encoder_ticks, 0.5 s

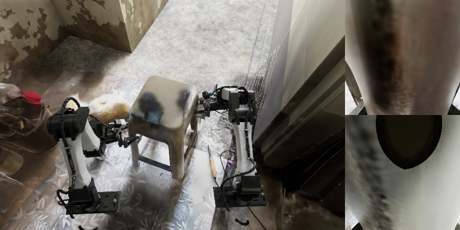R joints -1 160 114 -62 -82 -107, 454 -145 322, -2 99 -13, 100 2 -3, 73. L joints 2 131 29 72 70 26, 321 155 344, 34 -93 -17, -94 -35 5, 78. Camera -128 -29 1219, 52 -1 -85, -4 -100 -1
2034,3870,3343,1342,1117,832,73,2075,3535,2377,2868,2843,2339,78

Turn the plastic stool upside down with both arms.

2033,3736,3401,1162,1106,802,67,2078,3249,2373,2612,2861,2322,72
